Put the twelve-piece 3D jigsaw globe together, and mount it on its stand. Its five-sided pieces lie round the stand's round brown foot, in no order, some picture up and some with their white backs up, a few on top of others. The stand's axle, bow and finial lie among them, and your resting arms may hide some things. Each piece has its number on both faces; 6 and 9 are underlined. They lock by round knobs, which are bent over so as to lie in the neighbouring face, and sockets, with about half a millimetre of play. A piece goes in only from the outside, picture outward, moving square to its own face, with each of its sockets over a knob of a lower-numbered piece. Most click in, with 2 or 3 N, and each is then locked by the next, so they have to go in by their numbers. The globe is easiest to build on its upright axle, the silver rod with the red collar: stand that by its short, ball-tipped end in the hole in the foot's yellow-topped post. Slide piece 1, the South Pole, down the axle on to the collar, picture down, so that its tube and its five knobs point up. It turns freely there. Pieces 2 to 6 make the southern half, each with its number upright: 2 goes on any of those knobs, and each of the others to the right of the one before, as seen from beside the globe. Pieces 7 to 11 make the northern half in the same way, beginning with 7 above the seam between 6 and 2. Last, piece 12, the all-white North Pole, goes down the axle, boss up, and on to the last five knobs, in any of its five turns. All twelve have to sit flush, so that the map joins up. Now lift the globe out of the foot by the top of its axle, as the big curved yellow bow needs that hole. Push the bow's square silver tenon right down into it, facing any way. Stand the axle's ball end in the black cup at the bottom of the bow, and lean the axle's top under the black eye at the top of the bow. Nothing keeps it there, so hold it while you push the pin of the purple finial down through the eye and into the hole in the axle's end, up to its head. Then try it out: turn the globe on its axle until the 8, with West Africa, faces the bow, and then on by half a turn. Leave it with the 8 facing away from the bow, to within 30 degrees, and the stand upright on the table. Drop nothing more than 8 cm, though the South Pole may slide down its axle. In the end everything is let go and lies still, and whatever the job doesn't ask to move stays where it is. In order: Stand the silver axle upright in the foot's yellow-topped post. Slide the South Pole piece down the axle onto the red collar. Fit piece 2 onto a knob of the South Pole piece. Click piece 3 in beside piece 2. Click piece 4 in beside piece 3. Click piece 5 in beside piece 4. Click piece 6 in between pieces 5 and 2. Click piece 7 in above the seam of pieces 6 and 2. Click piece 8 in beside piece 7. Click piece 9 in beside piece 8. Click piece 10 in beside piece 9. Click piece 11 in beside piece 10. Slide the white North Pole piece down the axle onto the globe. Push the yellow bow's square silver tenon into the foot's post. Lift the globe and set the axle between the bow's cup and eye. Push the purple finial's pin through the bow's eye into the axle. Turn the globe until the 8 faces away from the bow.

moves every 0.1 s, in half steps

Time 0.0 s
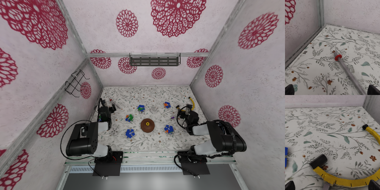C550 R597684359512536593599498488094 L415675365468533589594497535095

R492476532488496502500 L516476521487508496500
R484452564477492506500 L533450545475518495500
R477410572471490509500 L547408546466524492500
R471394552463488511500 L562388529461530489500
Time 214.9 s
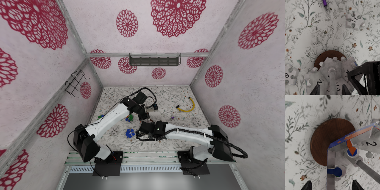C550 R512675310490589544480455587051 L510653324552585507516499401029

R505460485 L480474492
R507454480 L486482488
R509446472 L483474485498500498500
R510440468 L477462484498498498500
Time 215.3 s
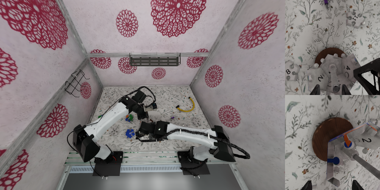C550 R512670307490589544478455587052 L508652325550586507517498402029

R521452470501508504500 L481462483
R528464476499512504500 L486470482500498498500
R545480479497522505500 L490484481498498500500
R557490477495528507500 L493490485498496500500
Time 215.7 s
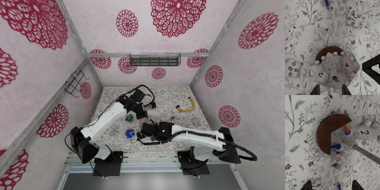C550 R515665304490590543484456588052 L506648324551586508518498402029

R572502472492534510500 L493494487496488503500
R583512466490538510500 L494494489497480505500
R589518463486544511496 L495496487497468507500
R588522461486548513500 L497498486498460509500
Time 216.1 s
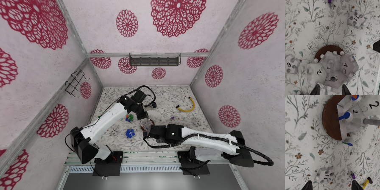C550 R527666300492591541501459591049 L507649323548587510526497403029

R567520469488538510500 L494498489498464509500
R567524469487538508500 L493500495497460507500
R569528469487542508500 L491502498499454506500
R564526472489536506500 L491502498501460506500
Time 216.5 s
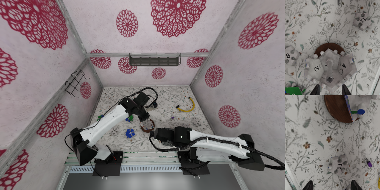C550 R538669295495593537519465592048 L508649322542589517542497409029

R571528475489542506500 L491500496503458504500
R575530476487546508500 L489498498504452501500
R561528480489538506500 L490498500504460501500
R563526488489542504494 L492500500504456499500
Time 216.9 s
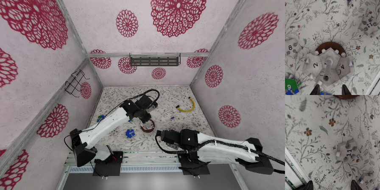C550 R547672292496594533536470588047 L508648321537590524557499418029

R556524496487544505494 L490500502506454499500
R550524497488538502500 L492500500506460497500
R549522499488536502500 L492498500507460495500
R543518500488534502500 L490496502507460495500
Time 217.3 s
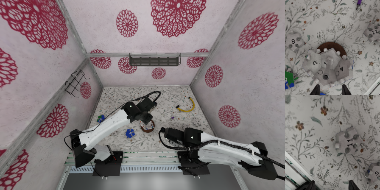C550 R554674293499596529553476581043 L509648320533589531569500428029

R543518502488534502500 L490496502509462494500
R532516498492524501500 L490498502507470497500
R526514497492520501500 L489498504507472497507
R524512498492518501500 L489496504507474495507
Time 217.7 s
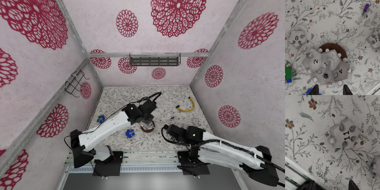C550 R558675294500597526563480575043 L509648320530588537578500437034

R527512501492520500500 L490496502507476495500
R527512501492520500500 L490496500509476494500
R524512500492518500500 L490496500509478494500
R524512500492518501500 L490498500507478497500
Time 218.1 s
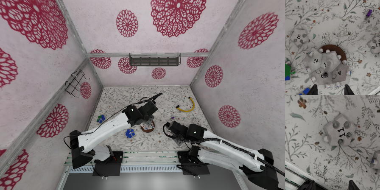C550 R560676296501597524571483569043 L509647320529587541583499444035

R517510495494512499500 L491498504507482497500
R513510493496506499500 L491500504506486499500
R509508492 L491500504506490499500
R509508492 L490500502506492499500
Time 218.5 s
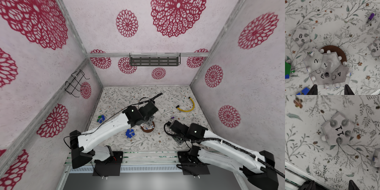C550 R561676296501597523573484567043 L509647320528586543585499447035

R509508492 L490500502504494499500
R509508492 L492500501
R509508492 L494500501
R505504495
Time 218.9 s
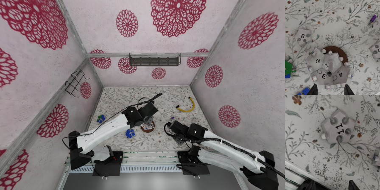C550 R562677295502598522573484567043 L508646320527585545586499450035

R504502497
hold
hold
hold
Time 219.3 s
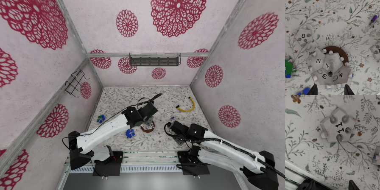C550 R562677295502598521573484566043 L508647321527585545587499450035

R514502510495516505495
R530502521491530508495
R544502526490542512495
R543500524490540514500
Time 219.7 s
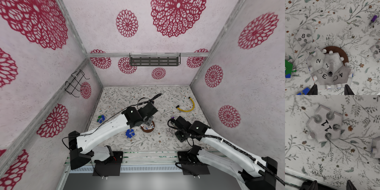C550 R568677299502598518586489550037 L508647321527585545587499450035

R540500519493536516500
R540500517493534518500
R539500515495532517500
R539498515497534519500
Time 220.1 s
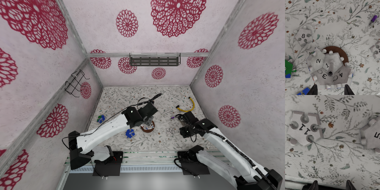C550 R575677302499599515596497528036 L508647320527585545587499450035

R539496515499532518495
R539496515502534520495
R539496511504532520500
R536496509506532519500
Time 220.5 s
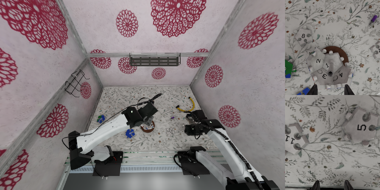C550 R585677304494598516600507499032 L508647320527585545587499450035

R532496506508532519500
R527498505510534519500
R523498504510534519494
R522498506510536519494
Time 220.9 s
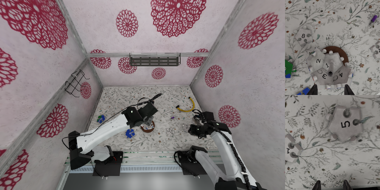C550 R591677303490597521596515476028 L508647320527585545587499450035

R520498507510538521500
R518500507510540521500
R516500507512540520500
R516498507514542520500
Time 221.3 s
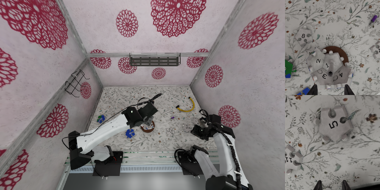C550 R594677302487596525587523457027 L508647320527585545587499450035

R516498509514542520500
R516498509514544520500
R514498512514542520500
R514498512514544518500
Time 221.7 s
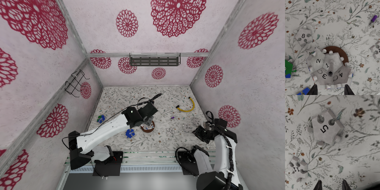C550 R598678301486593533569533435027 L508647320527585545587499450035

R516498511514544518500
R516498509512544518500
R518500511512546520500
R519502513512544518500
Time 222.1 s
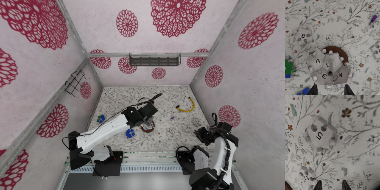C550 R600679300488591540547541422027 L508647320527585545587499450035

R517508517513540516500
R516514519513534514500
R511516524512522508500
R507512527511512504500
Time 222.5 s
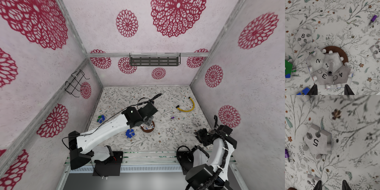C550 R601682300488590543529544415027 L508647320527585545587499450035

R508508529510506500500
R508506529510502498500
R507508527509500496500
R507510527507500497500
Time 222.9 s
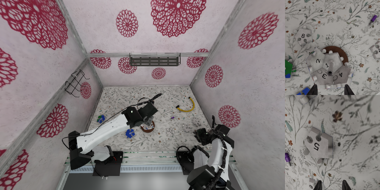C550 R601685302488589544527546415027 L508647320527585545587499450035

R507508525507498497500
R508502521507498497500
R509500517507500495500
R509498515505498495500
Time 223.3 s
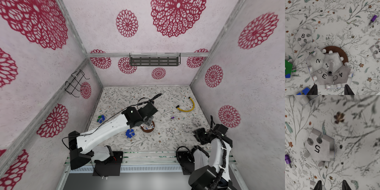C550 R601686303488588545526547416027 L508647320527585545587499450036

R508496513505498495500
R508496513505498495500
R508494513505496495500
R508496511505498495500
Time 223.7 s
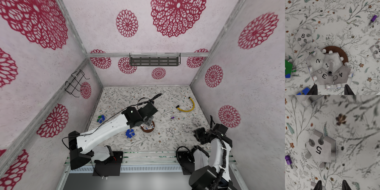C550 R601686304489588546527547416027 L508647320527585545587499450036

R505496507
R503498504
hold
hold
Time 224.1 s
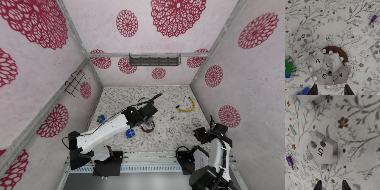C550 R602686305490588547527548417027 L508647320527585545587499450036

hold
R499516506496498503500 L501512508
R500530510493498503500 L505520513
R501540514491498504500 L506524519
R504536511493502503500 L510520521502500500500
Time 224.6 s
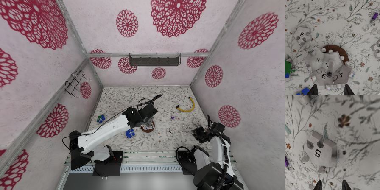C550 R601690306485589543529546416027 L508649320527586544586499450036

R508526511496504499500 L512520522
R510518508497506496500 L511522524
R508514509 L509526525
R505516505 L509528525
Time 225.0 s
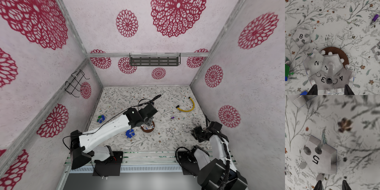C550 R601692308486589543529545416027 L509651322527585545586499450036

R505516503 L510528522
R504516501 L510526522
R504512501 L510522521
R504510499 L507516517
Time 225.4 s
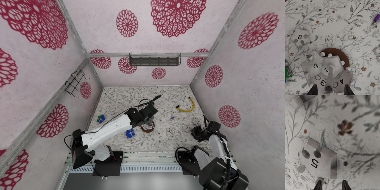C550 R601694309486589543529545415027 L510653323527585545586499450036

R504506497 L505514515
R503506495 L503512514
R503506495 L503514514
R503506495 L503512514
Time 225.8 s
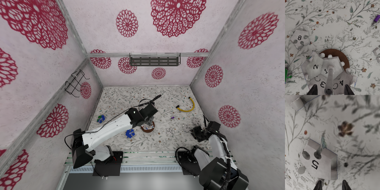C550 R601694309487589543528545415027 L510654324527585545586499450036

R501506496 L502510512
R501504496 L503506506
hold
hold
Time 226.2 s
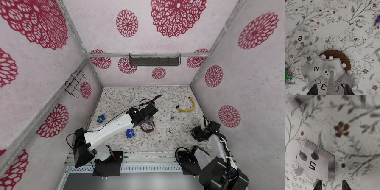C550 R601695308487590542527544414027 L510655325527585545586500450036

hold
hold
L500500500502500500465
L500500500502500500465
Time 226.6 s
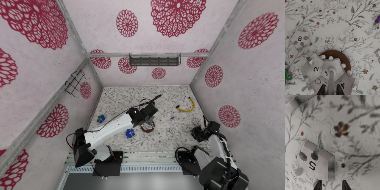C550 R601695308487590542527544414027 L510655325527585545586500450013

L500500500502500500485
L500500500500500500491
L500500500500500500491
L500500500500500500491
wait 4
L500500500502514500492
L500500500502530500492
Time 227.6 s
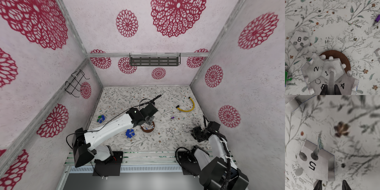C550 R601695308487590542527544414027 L510655325528585545585500447010

L500500500500544500491
L502500498500552502491
L504500497502556502491
L503500495502558502492
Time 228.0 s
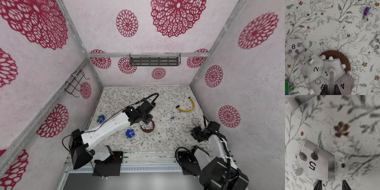C550 R601695308487590542527544414027 L510655325538585537571499430010

L501500496502558502492
L503500495502558502492
L503500493502558502492
L501500494502558502491
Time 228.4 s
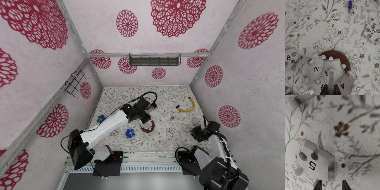C550 R601695308487590542527544414027 L510655324546585526550499413010

L501500496500558502492
L501500496500558502491
L501500496500558502492
L501500494500560502492
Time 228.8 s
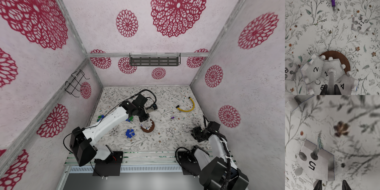C550 R601695308487590542527544414027 L510655324551584515529499404010

R501502504 L499500494500560502492
R501506506502500502500 L499500494500560502492
R500510508 L499500492500560502492
R500514510 L499500492500560502491
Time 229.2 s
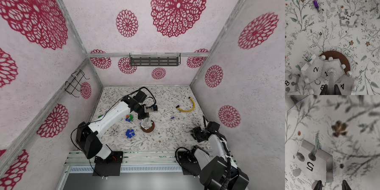C550 R601696308487590541527543414027 L510655324553585498499499400010

R499514514 L497500493500560500492
R499512518 L496498491500560500492
R501508518506500497500 L496498491500544500492
R505502515506500497500 L496498491500528500492
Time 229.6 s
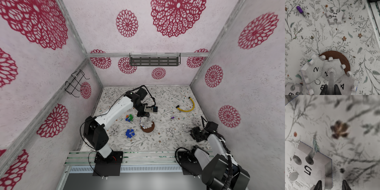C550 R600698309486590541527543414027 L510655324551585487476499403010

R506500511506500497500 L497498493500516498492
R506500509 L497498494498510498492
R503500507 L497498496496506501492
R503500507
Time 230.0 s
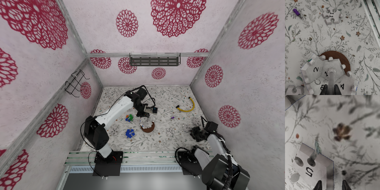C550 R601698309486590542527544414027 L510655323551585485470501405010

R503500506
R501500504 L497498496
L497498496
L497498496
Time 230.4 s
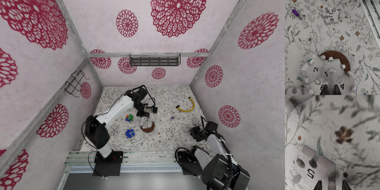C550 R601698310487589543527545415027 L510655324551585483469500405010

L497498496
L497498496
L497498496
L497498496
L499498496
hold
R500500500500500500474
R500500500500500500474
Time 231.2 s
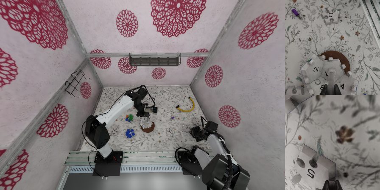C550 R601698310487589543527545415009 L510655324550585483469500405010

R500500500500500500491
R500500500500500500493
R500500500500500500493
R500500500500500500493
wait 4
L500498498500498498521
L500498498500498498521
L500498500500500498517
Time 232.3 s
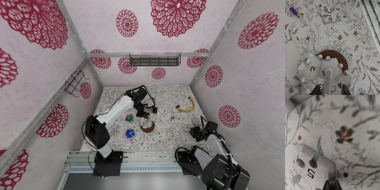C550 R601698310487589543527545415008 L509655323550585482470497405029

L502498502
L503498504
L503498504
L499490504
L495484505
L489474506
L483462505
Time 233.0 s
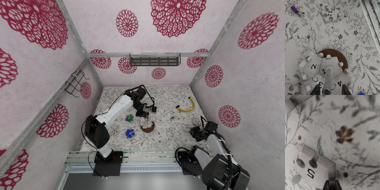C550 R601698310487589543527545415008 L508654324550585482471497404029

R500478500 L481452506506504499500
R500456500 L478448502506506499500
R493438507500496502493 L486454490513512502500
R489428516503494504493 L492462481519516505500
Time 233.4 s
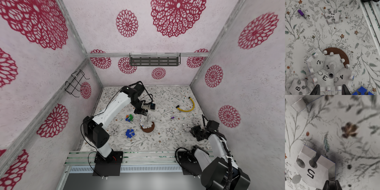C550 R601695310487589543528545415008 L506647325551584485471500404029

R466434527504484509493 L500464476528518507500
R447442532503478516493 L502462477538520509500
R447454530503478518493 L501466486536518509500
R443452531504478520493 L500466492538516509500
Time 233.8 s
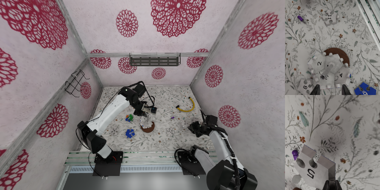C550 R595687315478588542535548419008 L506642321549586490463510408029

R439448534506476519493 L500466498541514511500
R439448534506476519493 L500470498538512509500
R435446533506476519493 L502462500542512506500
R430446529504476522493 L502456502546512506500
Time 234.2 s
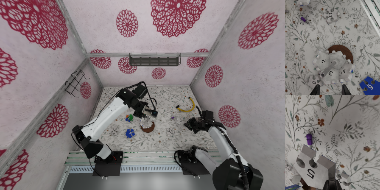C550 R584680320465585539543552426008 L506638317546589500456523413029

R433450525504478520493 L505458505543512504500
R431446521502476522493 L507458507545510504500
R426446518500476522493 L508458513547510501500
R428448516500476520493 L511460514547508501500
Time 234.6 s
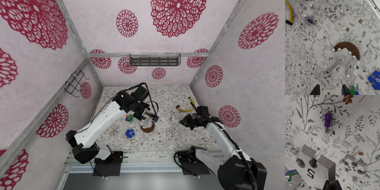C550 R574675323452581533548556433008 L507632315546588512450537422029

R423446510500474520493 L513468516545508500500
R420446507498474523493 L515476517545506500500
R425448504498476521493 L516486519541504500500
R423446500496476521493 L522492522540504499500
